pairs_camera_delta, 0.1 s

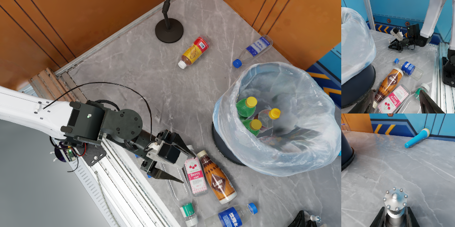R 406 312 655, 47 -69 54, 86 49 -13, 29. L 33 127 514, 85 51 16, -45 85 -28, 62. Camera 747, 0 -30 -96

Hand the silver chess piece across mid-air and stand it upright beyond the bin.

R: position x=+0 y=-4 z=+1 rotation rx=-0.1 ry=-0.3 rz=-1.5 grip=-6 | L: position x=+0 y=+0 z=+0 grip=-1
